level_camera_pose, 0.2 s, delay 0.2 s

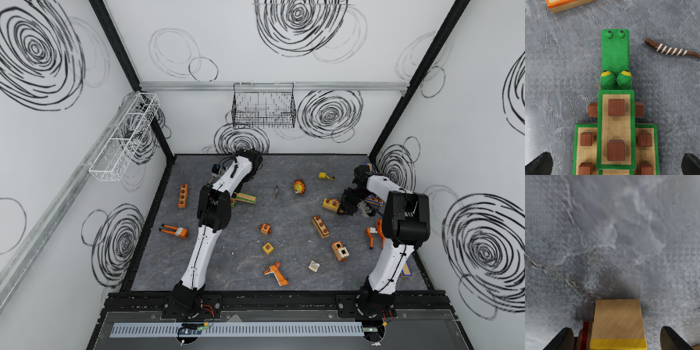R 369 857 516, -24 96 12, -44 0 -90, 63. L -154 797 585, -58 80 13, 22 0 98, 91. Camera 886, 0 77 64, 100 -1 0
R592714379476596512456500410063 L461699396442580513522500598091

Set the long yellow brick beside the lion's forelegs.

R592714379476597511456500410023
